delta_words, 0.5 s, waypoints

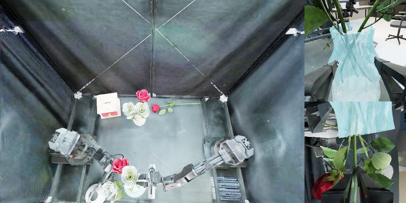R -75 896 -6, -99 17 1, -4 -15 -99, 2. L -120 1004 -6, 80 2 -61, -61 1 -80, 61. Camera 1149, 2 90 44, 100 -2 0

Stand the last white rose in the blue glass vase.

R right 2 down 18 away 3 cw 1 close 2 L right 0 tipaway 0
